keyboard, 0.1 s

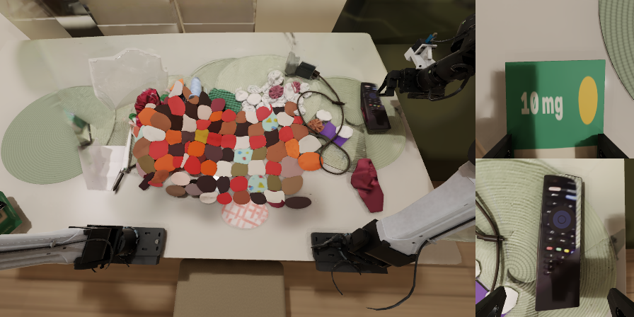R 484 448 377, 3 95 32, 100 0 -10, 94. L -704 501 21, -36 90 26, 63 2 77, 73. Camera 559, -1 94 35, 100 1 0

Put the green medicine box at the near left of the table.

L> f3 x4
